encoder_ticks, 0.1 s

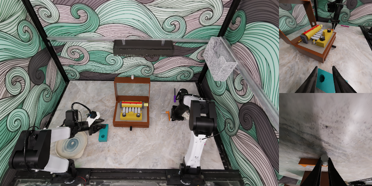R joints -4 114 73 -48 -14 87, 359 -290 20, 4 24 -97, -100 1 -4, 15. L joints 2 82 23 11 59 43, 274 166 102, 38 -85 -36, -92 -40 0, 38. Camera -172 -52 900, 66 0 -75, 0 -100 1
2004,3350,2880,1506,1886,3036,15,2074,2977,2314,2176,2725,2538,38

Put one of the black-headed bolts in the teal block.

2001,3349,2870,1495,1885,3039,0,2074,2977,2314,2176,2725,2538,38
